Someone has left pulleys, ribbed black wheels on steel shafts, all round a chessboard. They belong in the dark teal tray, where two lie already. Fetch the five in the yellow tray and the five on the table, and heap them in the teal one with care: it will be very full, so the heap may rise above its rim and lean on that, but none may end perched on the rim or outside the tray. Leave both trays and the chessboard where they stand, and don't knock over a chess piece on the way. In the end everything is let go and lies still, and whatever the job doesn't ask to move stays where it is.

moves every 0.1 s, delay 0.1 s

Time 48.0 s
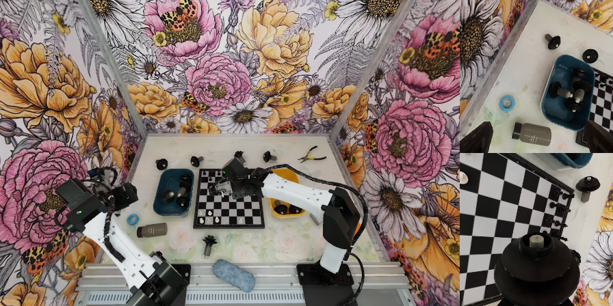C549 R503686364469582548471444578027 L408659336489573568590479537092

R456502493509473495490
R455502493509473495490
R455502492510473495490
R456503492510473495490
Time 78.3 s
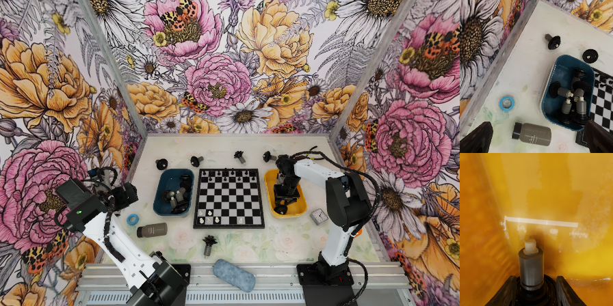C549 R562714356487597480599514505042 L408659336489573568590479537092

R493512506
R495509503
R495507501
R496507500
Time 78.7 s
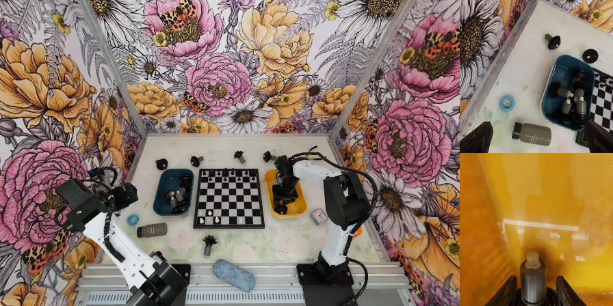C549 R561716357486597482599515505042 L408659336489573568590479537092

R496507500
R496506500
R496505500500500500460
R498504500500501500460
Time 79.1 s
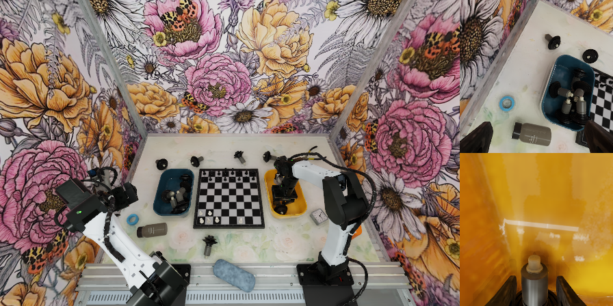C549 R560717357486597482599515506025 L408659336489573568590479537092

R499502500500501500476
R500502500500501499475
R500502500500501499475
R500494500
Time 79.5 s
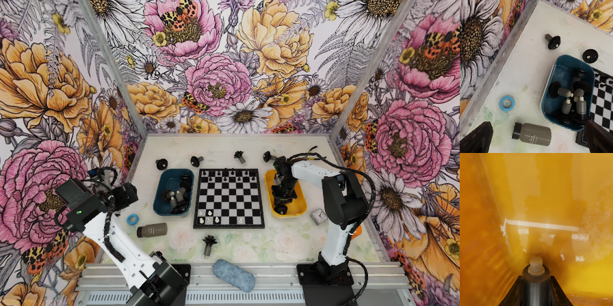C549 R560717357486597482599515506026 L408659336489573568590479537092

R501487501
R500476502
R499464503
R496449504
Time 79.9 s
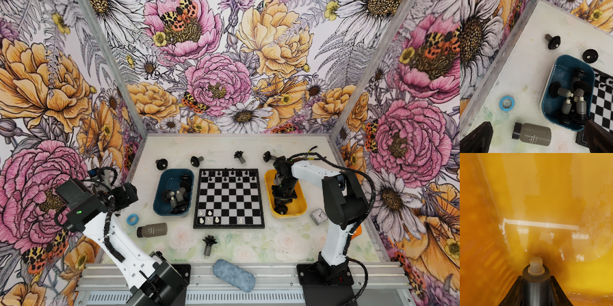C549 R560716357487597481599514505026 L408659336489573568590479537092

R494440503502498501490
R496450500
R500463496
R503476494
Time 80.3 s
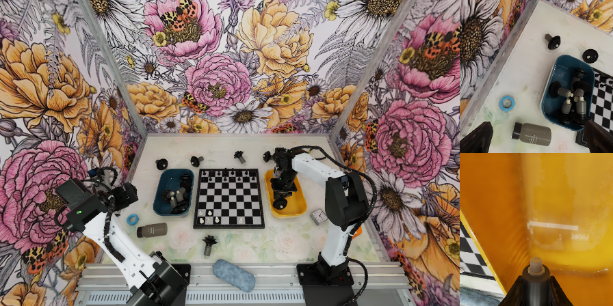C549 R558705359487597482599515506026 L408659336489573568590479537092

R503481496
R501481499
R501481501
R500483502
